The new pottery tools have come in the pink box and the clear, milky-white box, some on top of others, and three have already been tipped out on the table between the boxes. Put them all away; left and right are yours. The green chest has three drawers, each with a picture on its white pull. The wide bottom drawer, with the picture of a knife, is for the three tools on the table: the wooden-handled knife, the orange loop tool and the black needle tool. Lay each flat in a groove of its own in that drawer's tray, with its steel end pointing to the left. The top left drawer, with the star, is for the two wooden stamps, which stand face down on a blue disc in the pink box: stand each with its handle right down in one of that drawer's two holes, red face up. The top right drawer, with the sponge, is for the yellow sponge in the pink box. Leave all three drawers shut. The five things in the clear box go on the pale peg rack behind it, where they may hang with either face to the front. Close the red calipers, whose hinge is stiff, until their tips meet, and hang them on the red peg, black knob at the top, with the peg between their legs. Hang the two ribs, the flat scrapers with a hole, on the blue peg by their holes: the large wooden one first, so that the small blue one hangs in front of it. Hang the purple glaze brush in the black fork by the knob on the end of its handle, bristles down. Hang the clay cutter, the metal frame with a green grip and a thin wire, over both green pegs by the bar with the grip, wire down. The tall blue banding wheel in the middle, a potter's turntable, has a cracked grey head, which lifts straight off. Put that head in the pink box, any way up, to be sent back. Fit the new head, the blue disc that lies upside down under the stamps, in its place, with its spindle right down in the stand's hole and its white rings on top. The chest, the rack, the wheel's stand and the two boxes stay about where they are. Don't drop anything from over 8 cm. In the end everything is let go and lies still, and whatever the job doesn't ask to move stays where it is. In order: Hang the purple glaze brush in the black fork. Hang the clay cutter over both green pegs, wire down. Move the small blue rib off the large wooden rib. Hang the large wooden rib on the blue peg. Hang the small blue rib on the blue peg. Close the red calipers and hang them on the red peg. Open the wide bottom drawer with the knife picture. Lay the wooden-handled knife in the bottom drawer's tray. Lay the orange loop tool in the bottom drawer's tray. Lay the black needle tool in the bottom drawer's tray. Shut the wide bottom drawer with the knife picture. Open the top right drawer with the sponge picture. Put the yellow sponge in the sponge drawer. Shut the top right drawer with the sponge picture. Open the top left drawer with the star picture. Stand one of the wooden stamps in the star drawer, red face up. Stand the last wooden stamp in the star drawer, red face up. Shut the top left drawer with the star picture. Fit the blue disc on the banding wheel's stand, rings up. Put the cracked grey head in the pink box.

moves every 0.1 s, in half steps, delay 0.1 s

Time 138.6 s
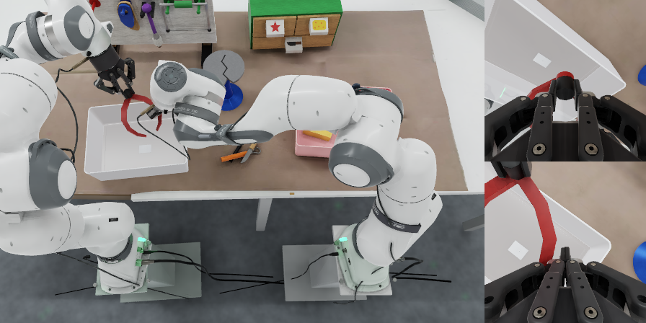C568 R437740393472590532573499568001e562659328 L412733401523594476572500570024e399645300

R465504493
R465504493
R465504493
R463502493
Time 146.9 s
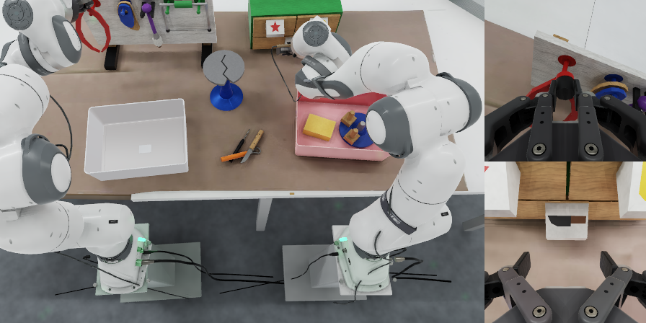C568 R547761464498585553600499505087e589654337 L380702461500567575593473524024e396645301

R507510521
R508506517
R508500515
R508496513
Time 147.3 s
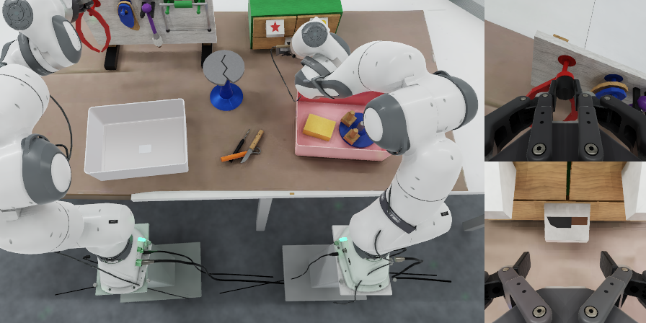C568 R547763465498585553600499505087e589655339 L380702461500567575593473524024e396645301

R509494511
R509494509
R509494509
R507496507
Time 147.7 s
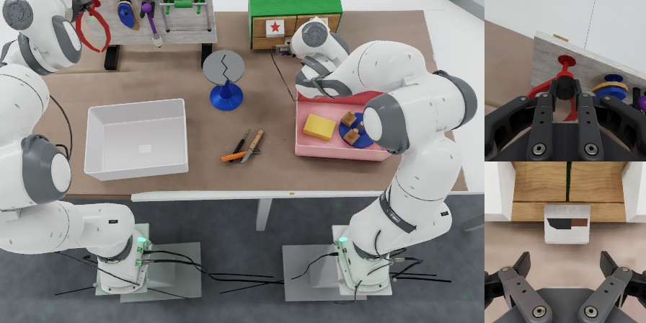C568 R548763466497584554600500505087e589655340 L380702461500567575593473524024e396645301

R505498505
hold
hold
hold
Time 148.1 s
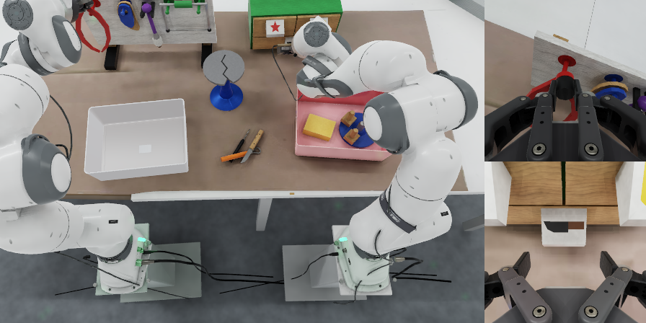C568 R548763467497584554600500505087e589655340 L380702461500567575593473524024e396645301

hold
L499502504
L499504508
L498504514
L499506520
L499508524
L498508530
L499508536
L499508540
L498506544
L498506546
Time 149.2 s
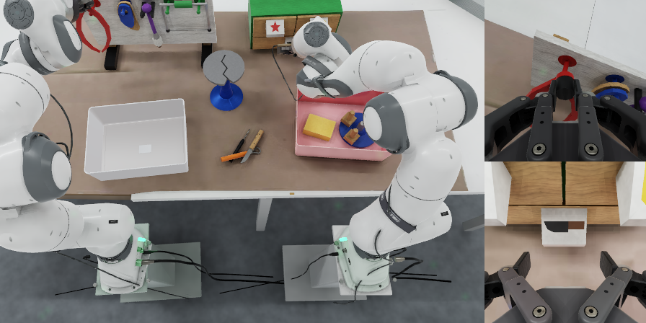C568 R548763467497584554600500505087e589655340 L380703462500567574593473524024e396645302

L498506546
L500506546
L500508546
L500510546
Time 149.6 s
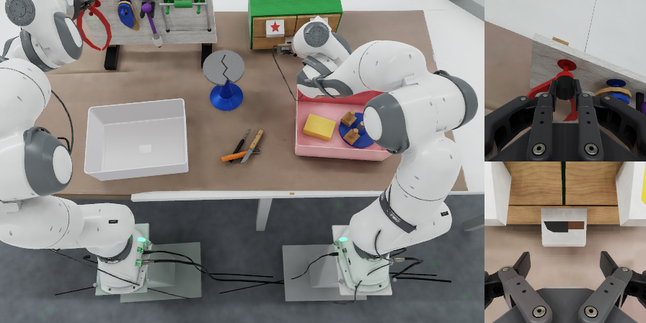C568 R548763467497584554600500505087e589655340 L379704464500567574593473525024e395645305

L500508542
L501512540
L501514538
L501514536
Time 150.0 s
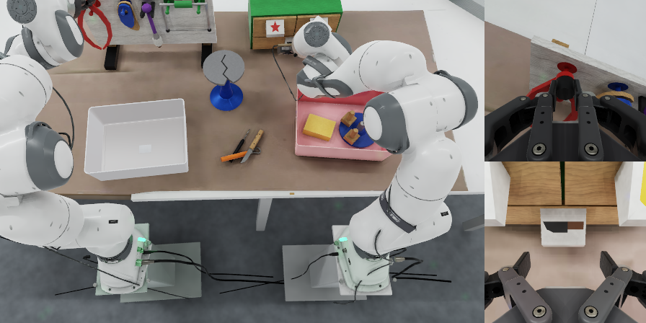C568 R548763467497584554600500505087e589655340 L379706467500568573593473525024e395645308

L503516535
L504516533
L504518533
L504514531
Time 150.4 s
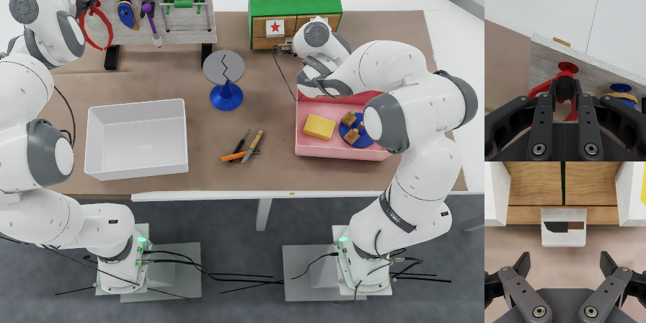C568 R548763467497584554600500505087e589655340 L379707468500568573593472526024e395645309

L502512529
L501510526
L501508526
L501508526
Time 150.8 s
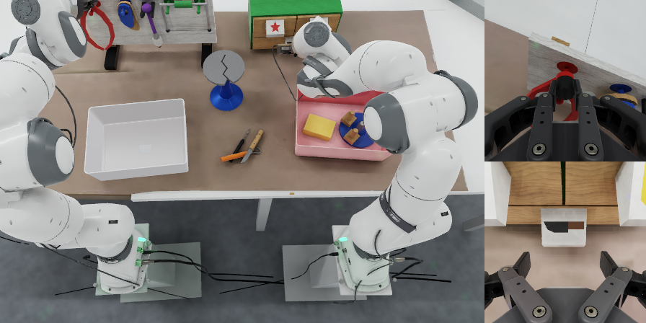C568 R548763467497584554600500505087e589655340 L379708468500568574593472526024e395646310

L499508524
L499506520
L498502512
L496500503
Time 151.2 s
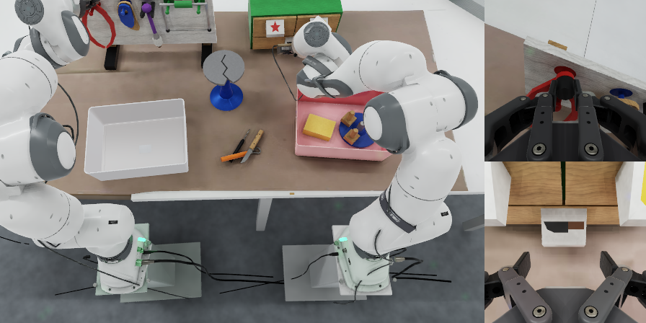C568 R548763467497584554600500505087e589655340 L380709472500567575593473524024e395646313

L496498497
L497498494
L497498494
L497498494
L497498494
L497498494
L497498494
L497498494
L497498494
L497498494
L497498494
L497500494
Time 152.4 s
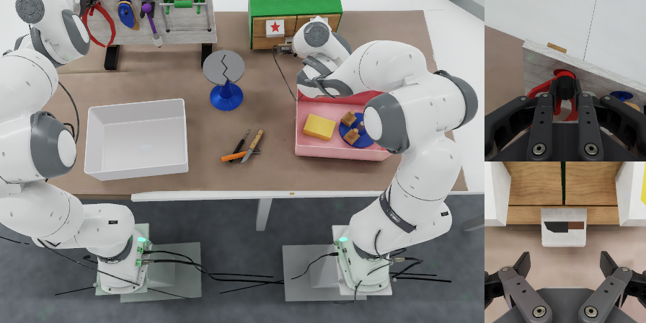C568 R548763467497584554600500505087e589655340 L380709472500566575593473524024e395646313

L499502494
L501504494
L501504494
L501504494
L501504494498500500520
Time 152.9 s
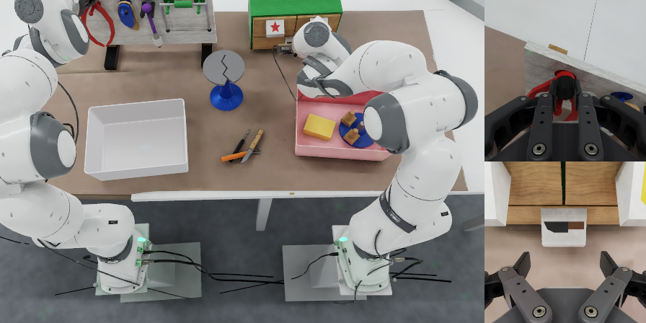C568 R548763467497584554600500505087e589655340 L379708472500566575593473524024e395646313

L503504494498500500520
L503504496498500500520
L504502499500500500512
L508496501
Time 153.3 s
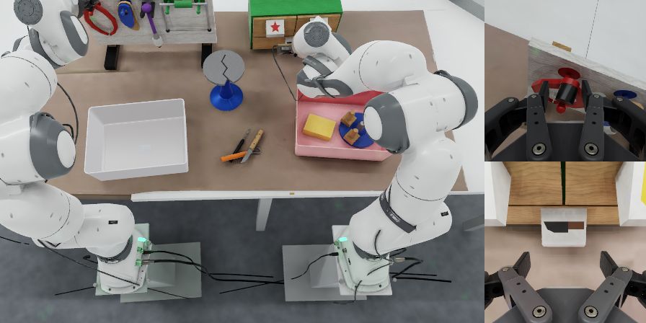C568 R548763467497584554600500505087e589655340 L378710471499567574593473525044e395646313

L510494503
L510494503
L510496503
L507498505
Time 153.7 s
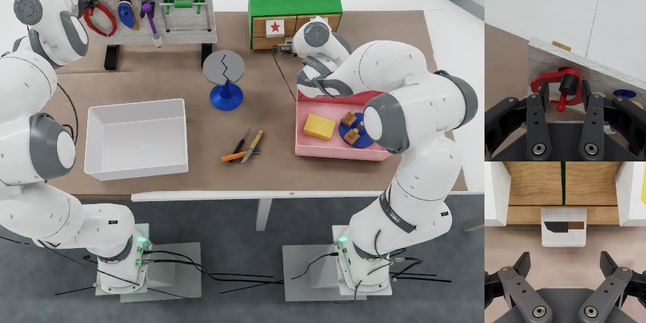C568 R548763467497584554600500505087e589655340 L379709471500567575593473525044e395646312

L503498504
hold
hold
hold
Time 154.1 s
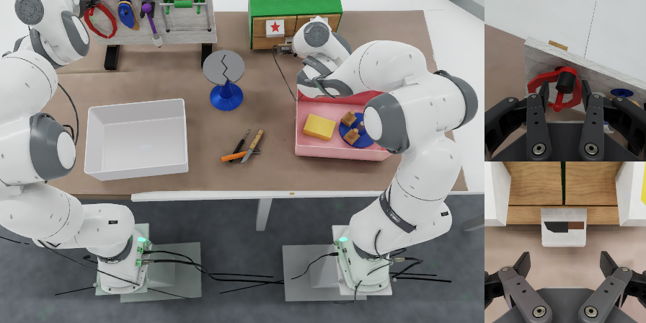C568 R548763467497584554600500505087e589655340 L380709471500567575593473524044e395646312

hold
hold
hold
hold
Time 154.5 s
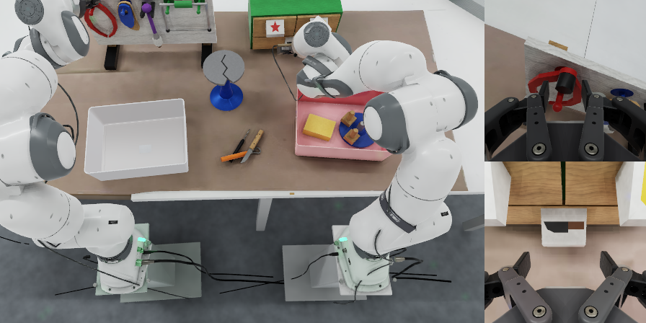C568 R548763467497584554600500505087e589656340 L380709471500567575593473524044e395646312

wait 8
R500512514 L499482480
R499524526 L500462458
R498524528 L500462454
R497530538 L501456428494502501500
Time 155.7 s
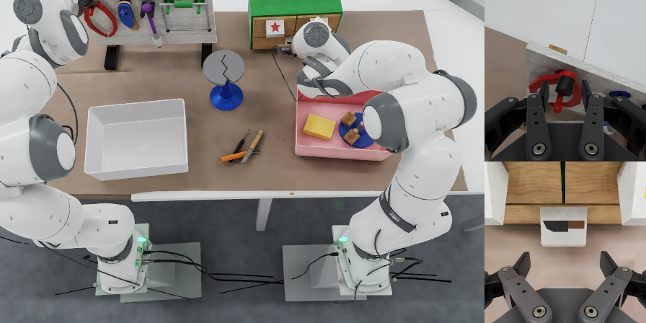C568 R548764467497584554600500505087e589656341 L379706471499565576593473524044e395646311

R498532546 L502462405487506504500
R498524542 L504474412487506504500
R499518538 L503480400483510508500
R500512532 L502490389476512513500
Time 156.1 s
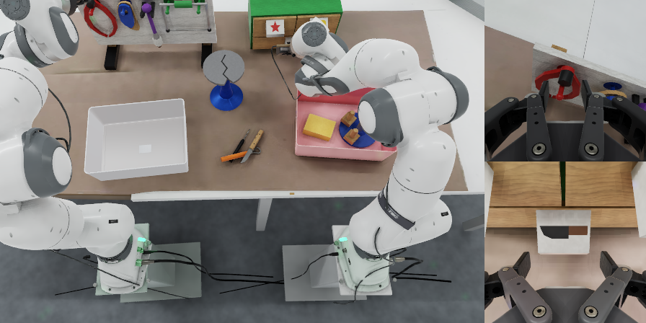C568 R548769471497585553600500505087e588659345 L379699463500568574594475523044e396645302

R499506526 L502496395476514515500
R499504522 L501494389474516517500
R499502520 L500496391473518519500
R500502518 L502498395473520519500
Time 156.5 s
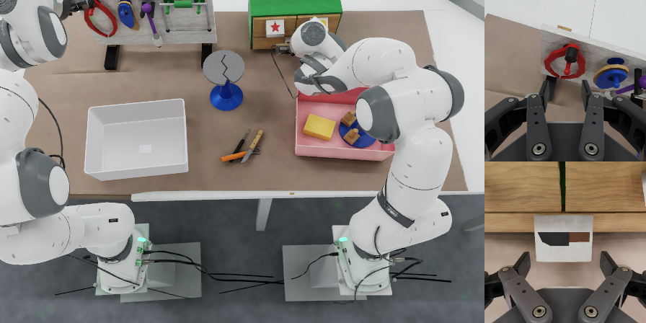C568 R548771473497585553600500505087e588661348 L378696450499577564597485520044e396645292

R500500516 L503500420480516514500
R500498514 L501502430484514512500
R500498514 L502506438484514512500
R500496512 L502508440484512512500
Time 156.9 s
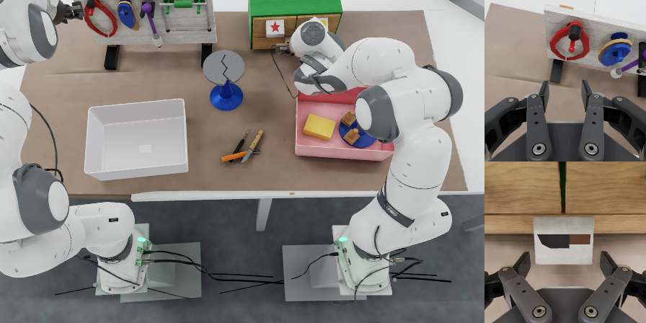C568 R548771474497585553600500505087e588662348 L378695442499581559598490516044e397645286

R501498510 L501504444487512510500
R499500506 L501502448489512511500
L500500452491510509500
L502500454491510509500
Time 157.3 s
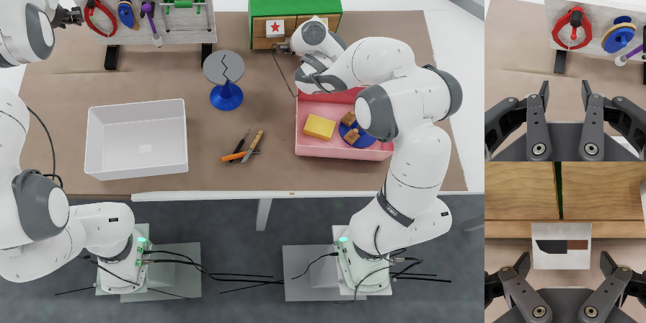C568 R548771475497584554600500505087e588662349 L378695437497584554599495513044e397646284

L502502456491510509500
L502502456489510509500
L503502462491508507500
L502502468493508505500
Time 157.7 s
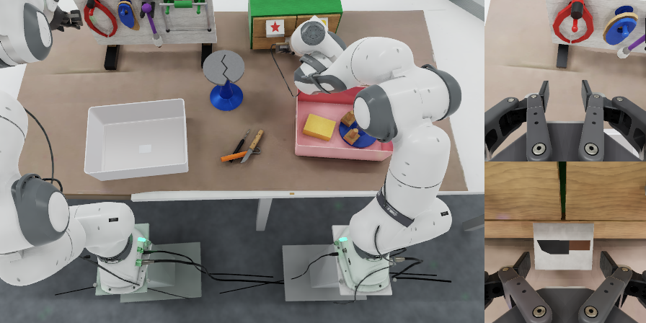C568 R548771475497584554600500505087e587662349 L378695434497586552599497511044e398646282

L503502474495506505500
R502498500500502500460 L503502476495506505500
R502498500500502500460 L503502478496506503500
R500498498500502500460 L503502478496506503500
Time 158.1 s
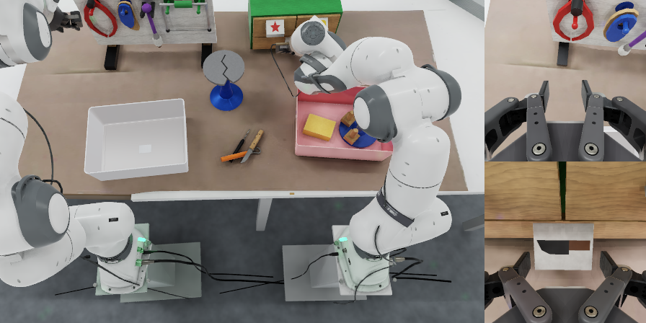C568 R548771476497584554600500505080e587662349 L378695433496586551599498510044e398646281

R500500498500502500460 L501500480497504504500
R504500499498502500460 L500500486
R504500499498502500460 L501502490
R504500499498502500460 L501506494
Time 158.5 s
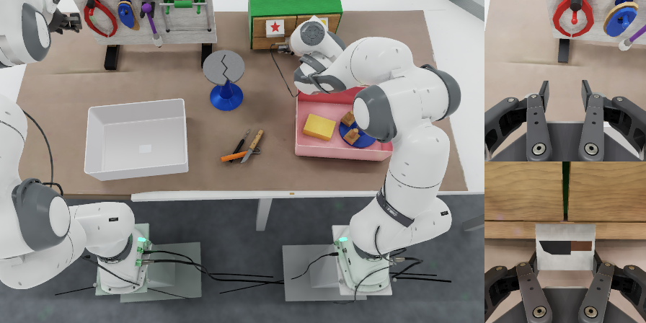C568 R547771476497584555600500505063e587662349 L378694430496587550600500508044e398646280

R504500499 L500506498
R504500499 L500504500
R504500499
R504500499
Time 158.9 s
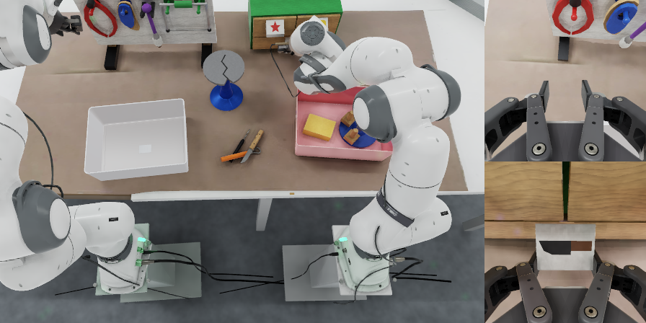C568 R547771476497584555600500505063e587662349 L378695430496587549600500508044e398647279

R504500499 L499498504
R504500499 L499498504
R504500499 L499498504
R504500499 L499498504
R504500499 L499498504
R504500499 L499498504
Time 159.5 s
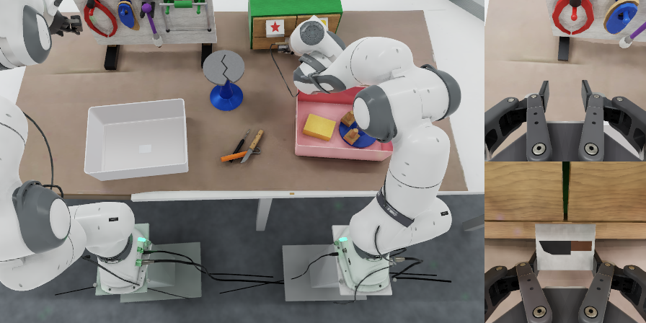C568 R547771476497584554600500505063e587662349 L378695430496587549600500508044e398647279

R504500499
R504500499
R504500499
R504500499
R504500499
R504500499
R504500499
R504500499
R506500473
R507500444496500499490
R510502412484500500490
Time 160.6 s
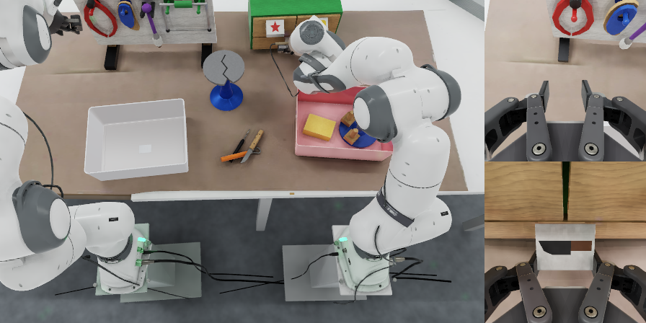C568 R547771475498584554600500505063e587662348 L378695430496587550600500508044e398647279

R511502384472500498490
R509502398474500499490
R510500392468498496490
R510500390464496497490
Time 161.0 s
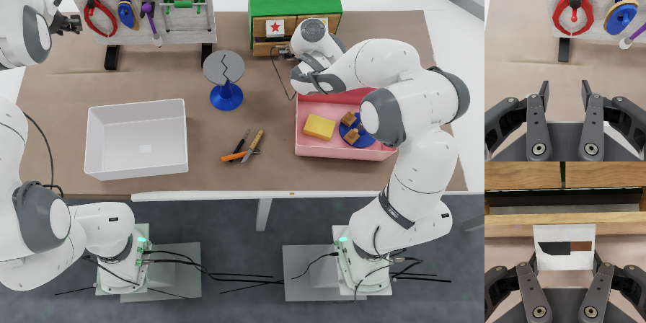C568 R548771465498590544600501502063e589659344 L378695430496587550600500508044e398647279

R510498411470494496490
R508498406468492496490
R510496409468492496490
R509496418472492496490
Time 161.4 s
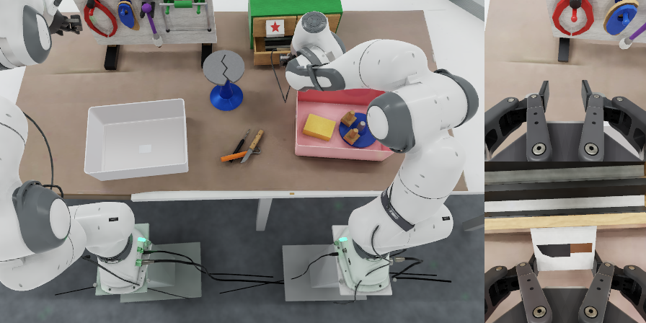C568 R548772454499596528600501501063e591656340 L378695430496587550600500508044e398647279

R508496424476492497490
R509494435482492496490
R508494441484490496490
R507494446488490496490
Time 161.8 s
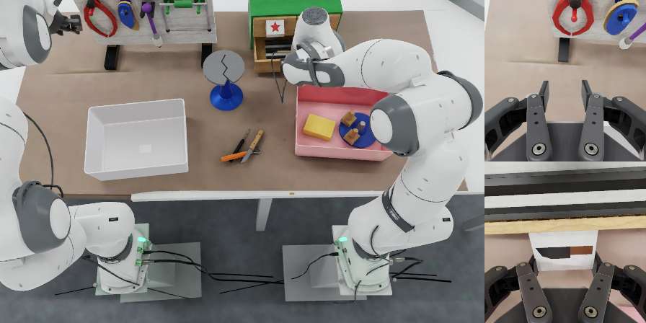C568 R549772445499599515600501500063e591654338 L378695430496587550600500508044e398647279

R506494452492490497490
R507494459496490497490
R507494461498490498490
R507494461500490498490
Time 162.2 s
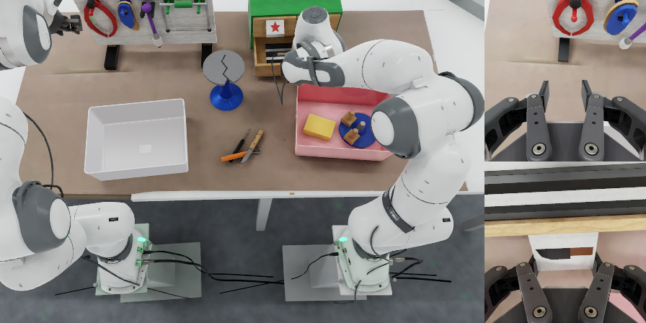C568 R549772440499600510600501500063e591653337 L378695430496587550600500508044e398647279

R507494461500490498490
R507494461502490498490
R506494469502490498490
R505494474502490498490
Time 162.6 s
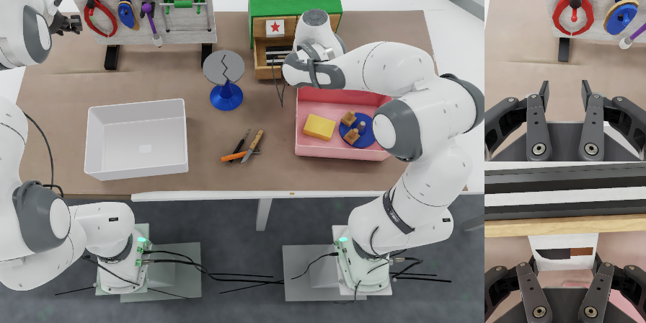C568 R549772437499600509600501500063e591652335 L378695430496587550600500508044e398647279

R504494482504490499490
R506494485504490499490
R506494487504490499490
R506494487504490499490
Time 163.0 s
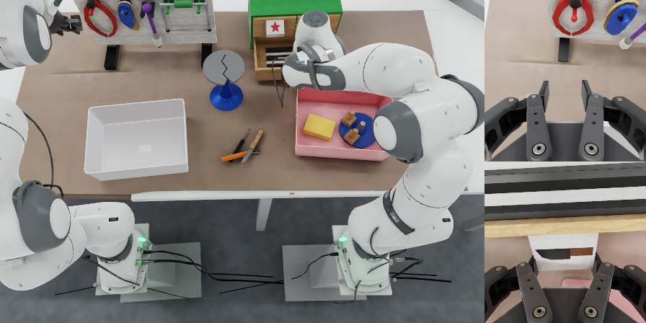C568 R549772436499600508600501500063e591652334 L378695430496587550600500508044e398647279

R506494489504490499490
R505494495504490499490
R504494501504490499490
R503494504504492499490
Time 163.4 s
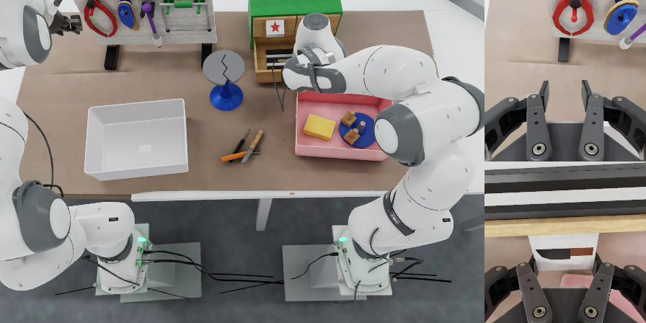C568 R549772433499600509600500501063e591651332 L378695430496587550600500508044e398647279

R503494508502494498490
R503494510
R503494510
R503494510
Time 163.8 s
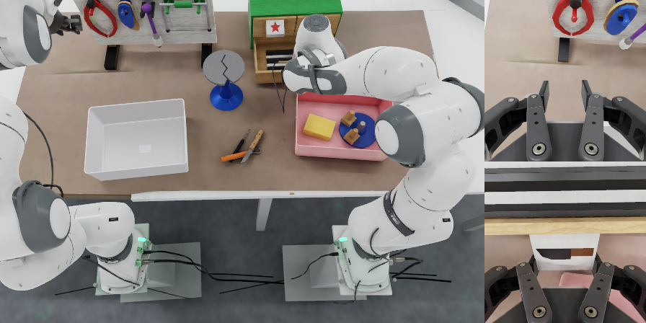C568 R549772433499600509600500504063e591651331 L378695430496587550600500508044e398647279

R503494510502498498521
R503494510502498498521
R503494510502500498521
R503494510502502500516
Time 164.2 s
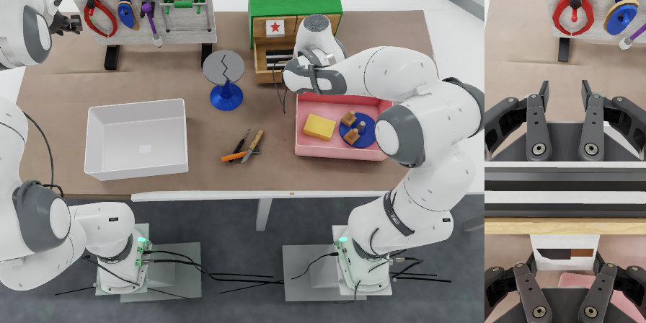C568 R550771433499600510600500506074e592651331 L378695430496587550600500508044e398647279

R497500506500506500500
R492506501500506500500
R492508501498506500500
R492508501498506500500
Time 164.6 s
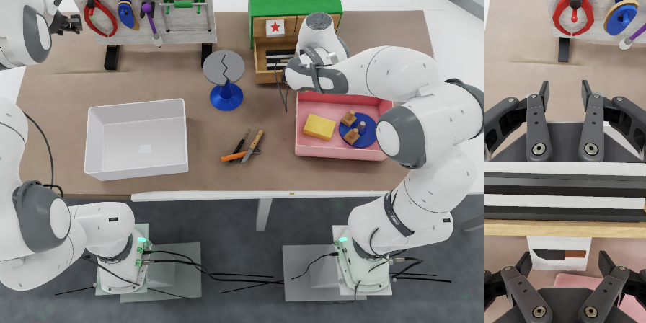C568 R551770434499599511600500507084e592650330 L378695430496587550600500508044e398647279

R490508501
R490508501
R492508501
R494508503
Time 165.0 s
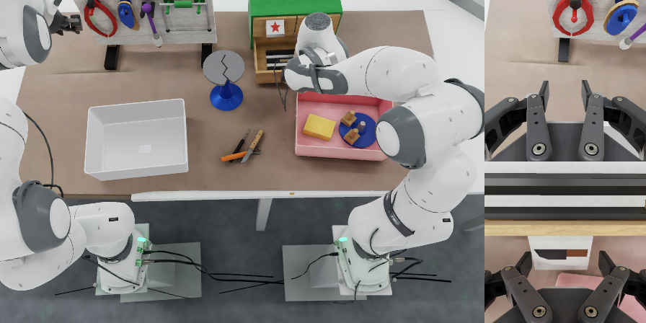C568 R550770434500599511600500505084e592650330 L378695430496587550600500508044e398647279

R497508506
R499506506
R499502506
R501500506
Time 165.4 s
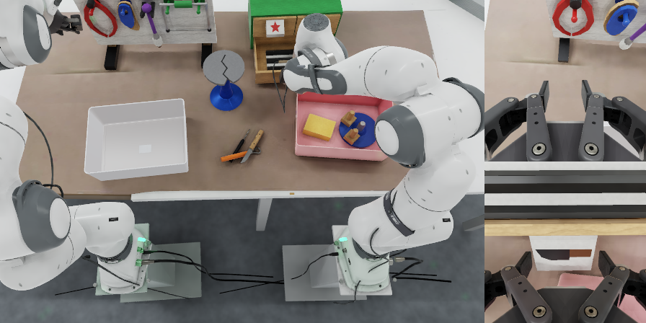C568 R550771434500600510600500504084e592651331 L378695430496587550600500508044e398647279

R501498504
hold
hold
hold
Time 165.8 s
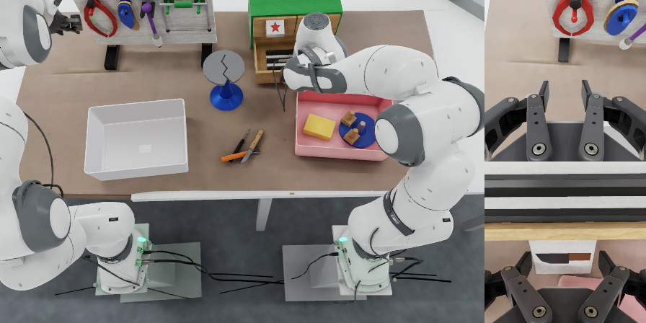C568 R550771435500600510600500504084e592651332 L378695430496587550600500508044e398647279

hold
R501452496
R499406494
R499364490492504501500
R496336483486508502500
R476354454483514504500
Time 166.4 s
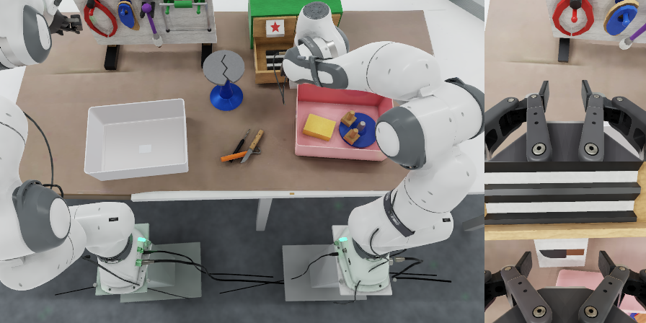C568 R551761436502600507600498502084e592650329 L378695430496587550600500508044e398647279

R457386432485518506500
R441436414491520507500
R434472401495520507500
R435490397497520506500
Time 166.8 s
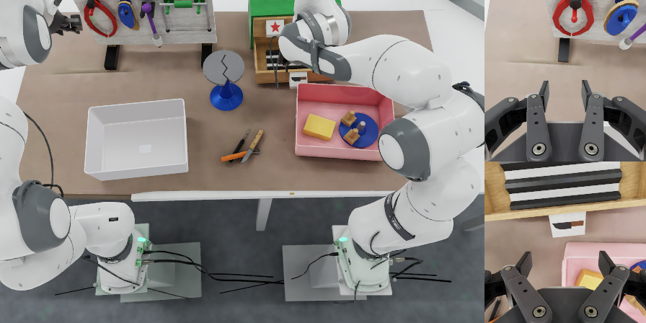C568 R546745429503600501600497494084e591648323 L378695430496587550600500508044e398647279

R457496414497516506500
R461496412499518506500
R462494408499518506500
R457492399501520506500
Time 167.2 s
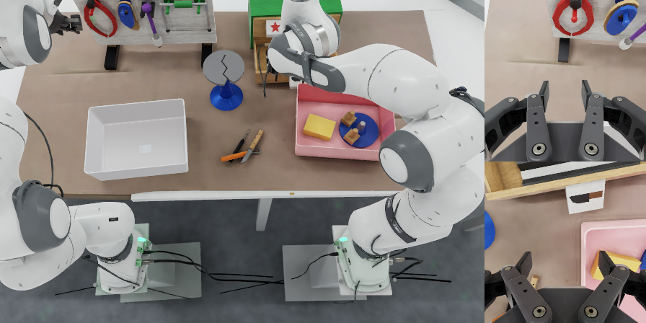C568 R537745419503600499599497487084e590646318 L378695430496587550600500508044e398647279

R465492415501516504500
R463492412503518504500
R461492410503520506500
R454494403501522506500
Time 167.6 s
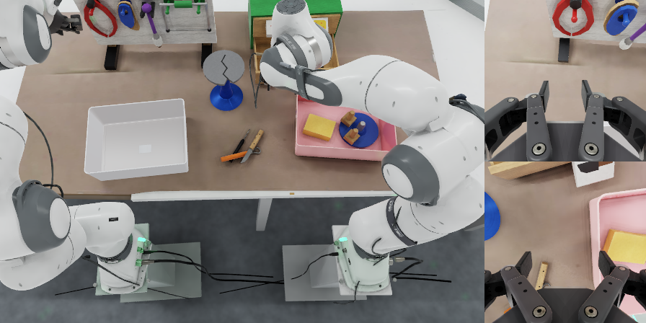C568 R531744409503600499598497479084e589645312 L378695430496587550600500508044e398647279

R466496421503516506500
R466502419501516506500
R465508417501518506500
R461512414501520508500
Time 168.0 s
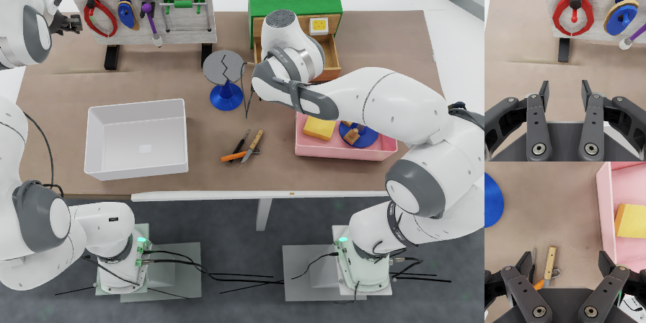C568 R524745399503600498596497472084e589644307 L378695430496587550600500508044e398647279

R459526414497522508477
R462536420497520510477
R469542431496518512477
R482532453499514510492
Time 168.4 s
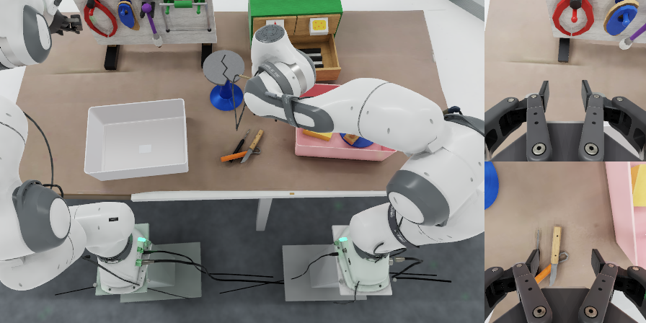C568 R517749387501600494593496463061e588644304 L378695430496587550600500508044e398647279

R489530462499512510479
R488526468499512510479
R486526470497512510479
R486526470497510510494
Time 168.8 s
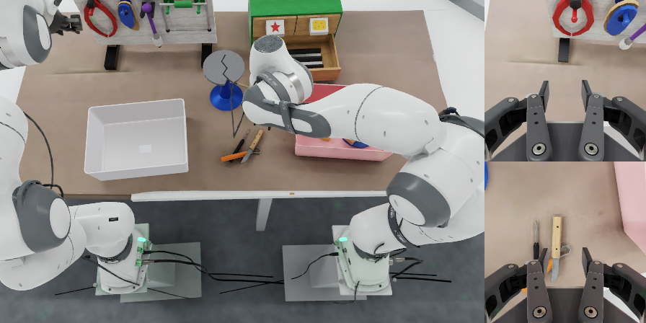C568 R515753383500600492592497460043e588644304 L378695430496587550600500508044e398647279

R485524474499508510500
R485522478499508508500
R485522480499508508500
R483522480499508508500
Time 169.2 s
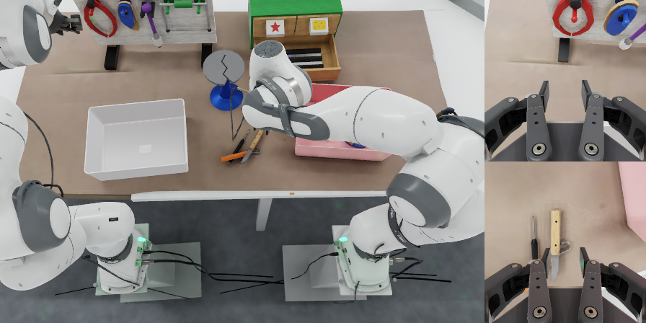C568 R515756380499600490591496458040e588644303 L378695430496587550600500508044e398647279

R480522481497508510500
R482520484499508510500
R485518488499506508500
R487514492499506508500
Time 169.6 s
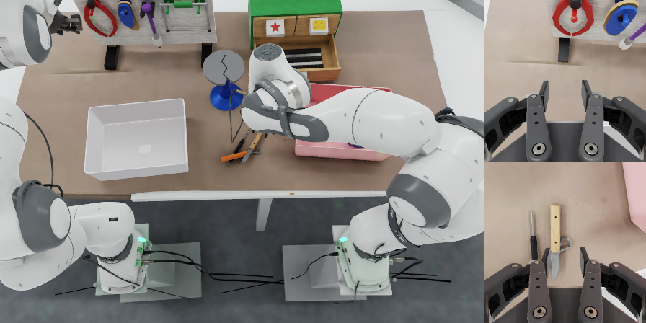C568 R514757379498599489590497457040e588644303 L378695430496587550600500508044e398647279

R489512492499506508500
R489510492501506508500
R489510494501506508500
R493508495501504506500
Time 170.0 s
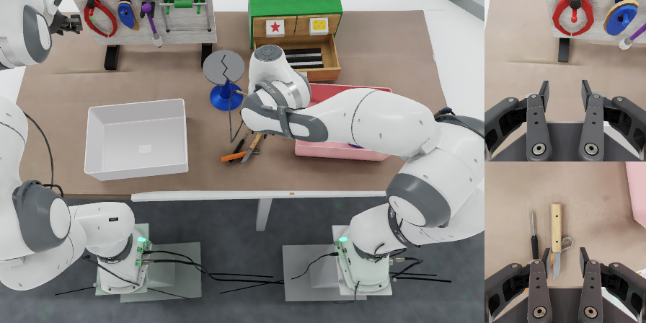C568 R512758378496599489589498455040e588644304 L378695430496587550600500508044e398647279

R499504496
hold
R504496501
R504496501
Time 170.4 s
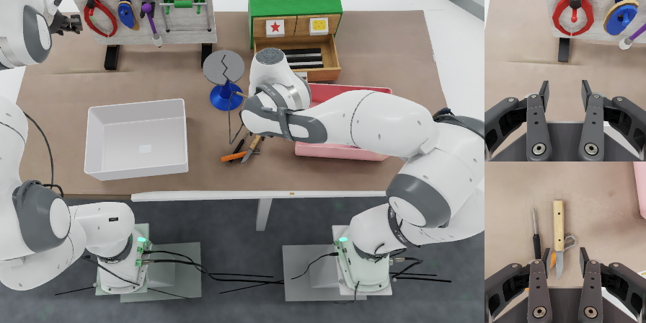C568 R512759378494599489589500454040e588644304 L378695430496587550600500508044e398647279

R504494501
R506494501
R506494501
R504494501
R504496499
